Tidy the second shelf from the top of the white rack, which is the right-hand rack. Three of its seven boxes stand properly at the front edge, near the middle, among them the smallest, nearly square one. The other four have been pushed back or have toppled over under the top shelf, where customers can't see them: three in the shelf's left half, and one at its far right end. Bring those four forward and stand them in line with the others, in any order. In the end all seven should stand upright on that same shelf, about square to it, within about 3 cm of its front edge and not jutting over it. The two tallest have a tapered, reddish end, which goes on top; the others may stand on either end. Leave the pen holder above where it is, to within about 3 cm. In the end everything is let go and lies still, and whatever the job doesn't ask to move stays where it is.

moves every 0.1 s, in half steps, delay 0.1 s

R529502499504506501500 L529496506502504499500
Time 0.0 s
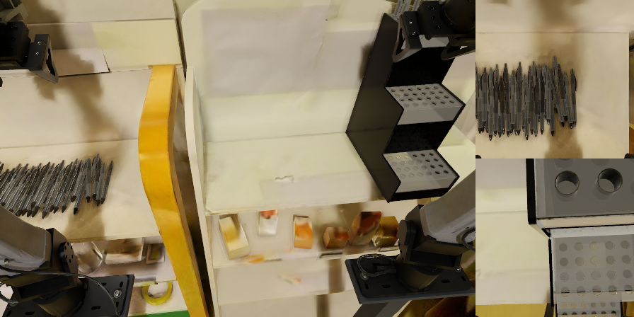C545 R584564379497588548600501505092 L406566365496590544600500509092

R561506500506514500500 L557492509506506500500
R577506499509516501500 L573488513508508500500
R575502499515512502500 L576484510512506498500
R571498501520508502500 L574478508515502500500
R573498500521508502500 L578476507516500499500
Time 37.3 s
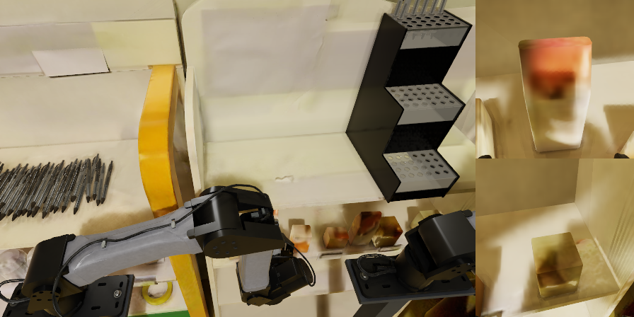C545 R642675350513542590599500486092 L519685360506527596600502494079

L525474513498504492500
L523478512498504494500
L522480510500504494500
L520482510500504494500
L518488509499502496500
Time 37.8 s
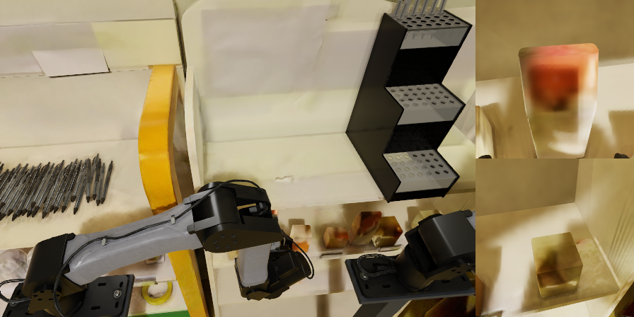C545 R642675350513542590599500486092 L519685363505528596600503494079

L517490507
L514492506
L510494505498502501500
L509496503
L509496503
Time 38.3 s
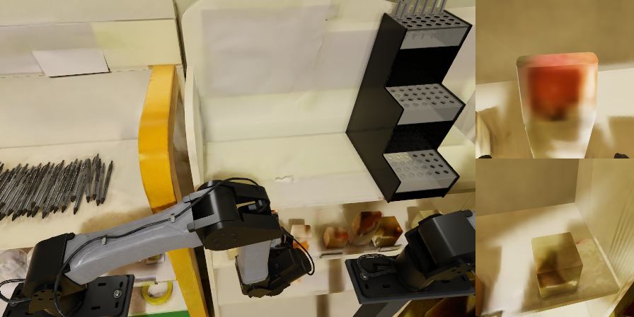C545 R642675350513542590599500486092 L519684364505527596600502495079

L511496501
L510496499
L510496499
L510496499
L510496499
L510496499
L510496499
L510496499
L508496500
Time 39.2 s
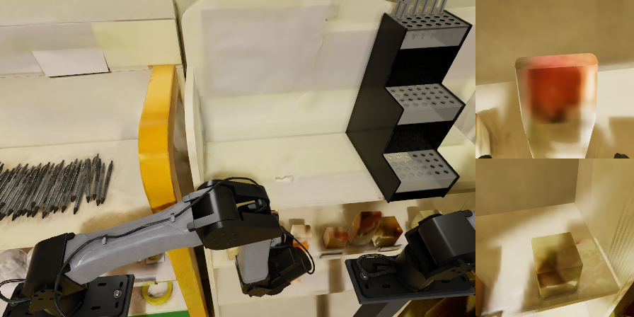C545 R642675350513542590599500486092 L519684365505528596600502494079

L508496500
L508494500
L506494500
L506494498
L504496499
L506494498
L506494498
L504494499
L504494499
L504494499
L504494499
L506494498
L504496499
L504496499
L505500517
L507504536
L508510552
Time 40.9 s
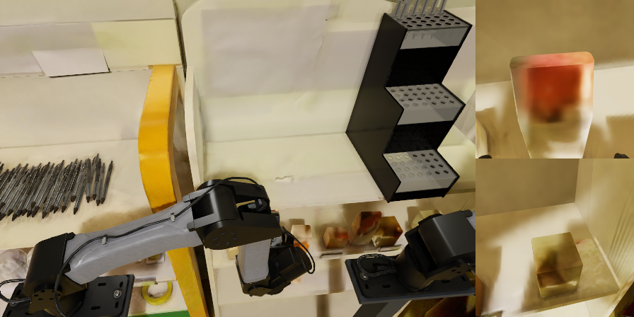C545 R642675350513542590599500486092 L520684366505528596600503494079

L504516560501498497500
L500524546
L500522534
L504516520
L507512515
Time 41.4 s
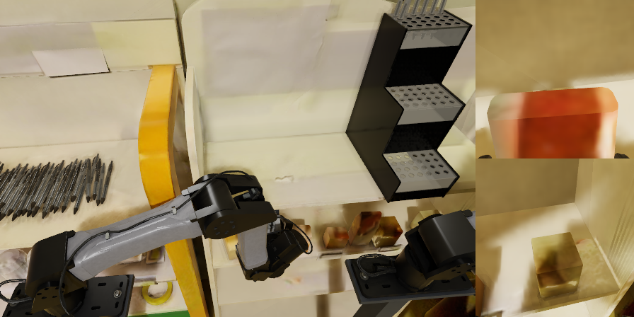C545 R642675350513542590599500486092 L520686376503529596600503496079

L506510513
L503510510
L500508506501500496495
L501508502501500496495
L501508502501500496494
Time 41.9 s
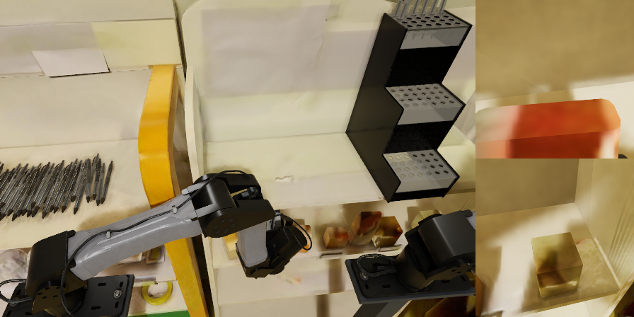C545 R642675350513542590599500486092 L521687378503529596600504495076

L500508500501500496494
L497510499501500496494
L497510499501500496494
L497510499501500496494
L497510499501500496494
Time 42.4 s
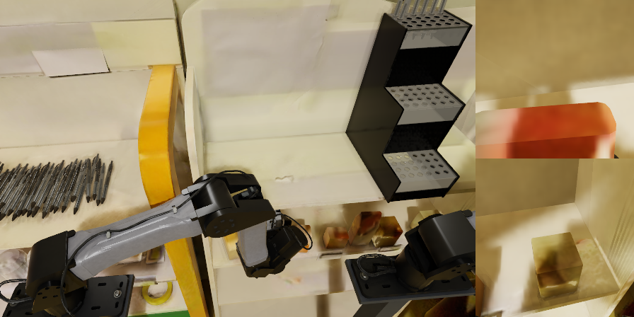C545 R642675350513542590599500486092 L521686378504528596600503495065

L497510499501500496494
L498508501501500496494
L500502500501500496494
L503498501499500498494
L503500501499500498494
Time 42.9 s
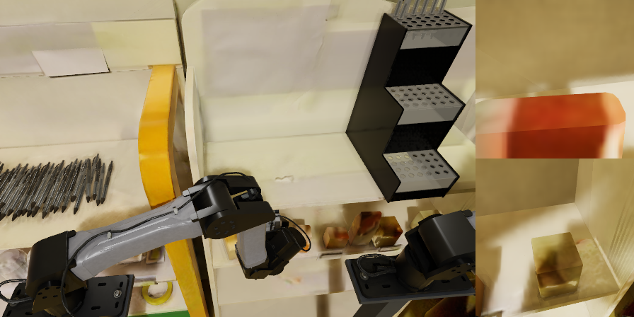C545 R642675350513542590599500486092 L521688378504528596600503495057

L503500501499500498494
L503500501499500498495
L503500501499500498507
L502468493508498498500
L503436484515494495500
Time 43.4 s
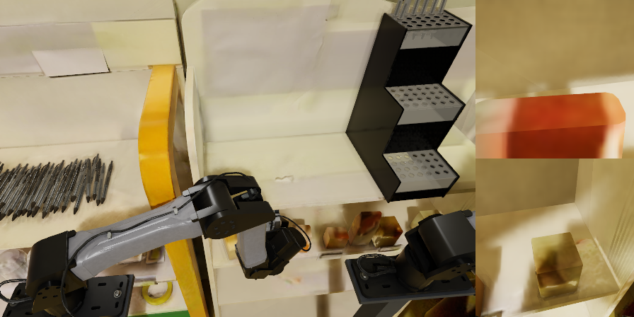C545 R642675350513542590599500486092 L521688378504528596600503495055

L503440455516490497500
L506444431516486497500
L518444429513488496500
L524448436511488494500
L521448454510486493500
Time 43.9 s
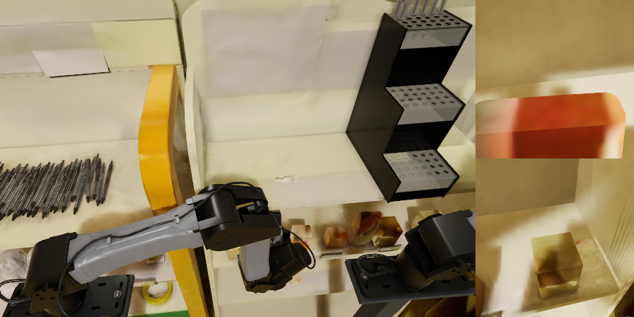C545 R642675350513542590599500486092 L521687370502525597600504496055

L518448471510486493500
L519452481506490494500
L519456486503494495500
L523462486498496494500
L526468488496500495500
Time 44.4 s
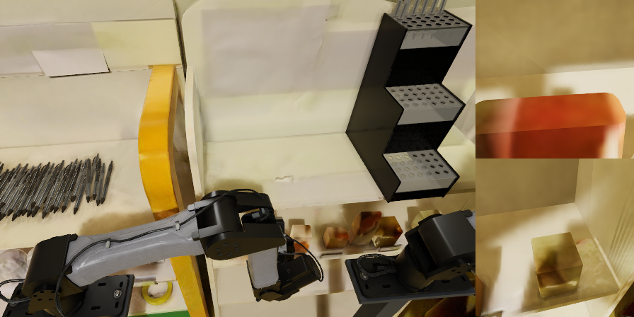C545 R642675350513542590599500486092 L522688364499525597600502501055

L524474490
L522478489497502497500
L520484490
L516488491495502497500
L514492491
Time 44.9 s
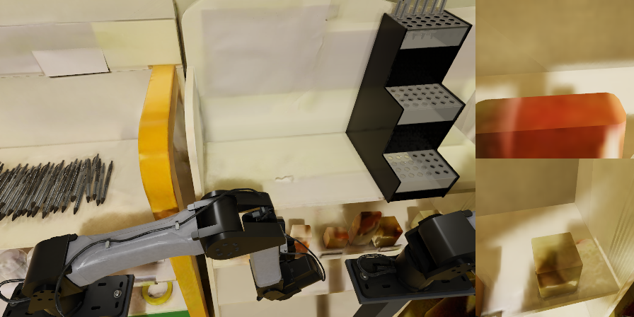C545 R642675350513542590599500486092 L522688364498526597600502502055

L512496492496504499500
L512496492496504499500
L512496492496504499500
L512496492496504499500
L512494492496504499500
L512496492496504499500
L512496492
L512496492
L512496492496504499500
L512494492
L512496492
L512496492
L512496492
L512494492
L512496492
L510496493
L512494492
L512494492
L510496493
L512494492
L512494492
L512496492
L512494492
L512494492
L512496492
L512494492
L506494494
L503496497498502501500
L501496496498502501523
L503496495498502501523
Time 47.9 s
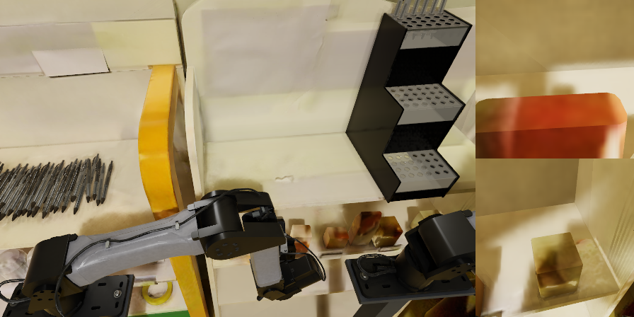C545 R642675350513542590599500486092 L522688364498526596600502502060

L499494496500500500514
L497490497
L495488497
L495486497
L493482490
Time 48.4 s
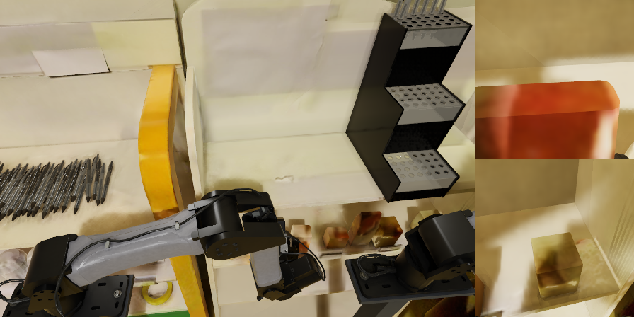C545 R642675350513542590599500486092 L523689363499529596600501500078

L490478482
L488478468501498504500
L484474457502498506500
L485470446500498506500
L487466439497498503500
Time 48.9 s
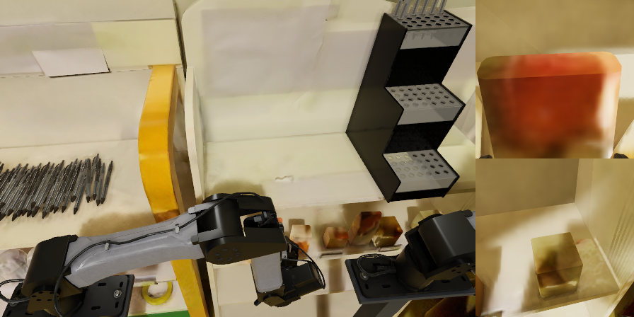C545 R642675350513542590599500486092 L522690359500530595600500500078

L480468437490496503505
L471474436482494503505
L449480457474488504500
L430486476466482504500
L415488485462478506500
